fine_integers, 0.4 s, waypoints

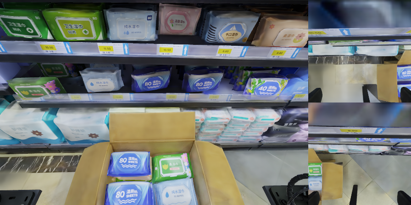R 275 -440 301, 44 1 -90, 1 -100 -1, 94. L 281 442 313, 48 -2 -87, -2 -100 1, 94. Camera -73 2 431, 72 -2 -70, -2 -100 1
27538,-44028,30133,-30482,-136,-7075,9400,28064,44200,31258,30304,-244,7831,9400

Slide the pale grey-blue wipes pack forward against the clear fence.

27794,-39946,28624,-30664,-2047,-8286,4963,28236,43556,29605,30488,-1995,9061,4987
